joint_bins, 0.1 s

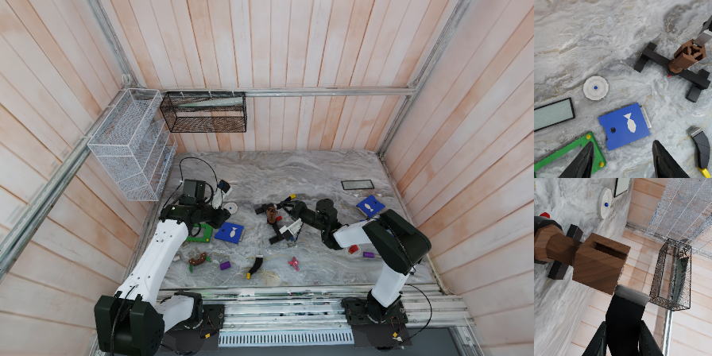R joints 32 103 35 57 -21 -113, 357 -16 121, 59 78 -18, -14 33 93, 27. L joints -8 68 58 -45 16 22, 299 213 178, 50 -35 -80, -58 -82 0, 52. Camera -117 59 880, 63 -1 -78, -2 -100 0

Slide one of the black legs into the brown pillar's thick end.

129 127 127 129 129 128 32 128 128 128 128 128 128 143
